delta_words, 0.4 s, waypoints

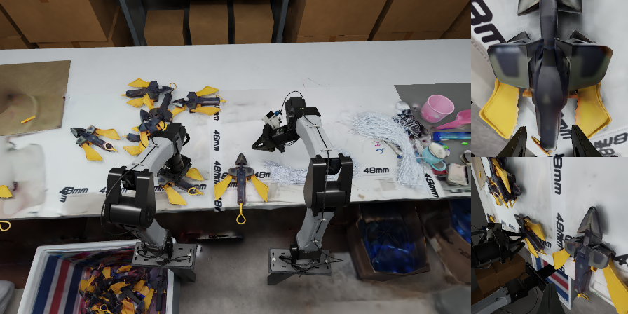R 81 809 504, -75 66 2, 66 75 -4, 0. L -193 910 427, 1 100 -2, 46 1 89, 45. Camera 969, 1 87 49, 100 -1 0

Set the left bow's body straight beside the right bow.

R right 0 L left 2 down 41 away 1 cw 1 close 1
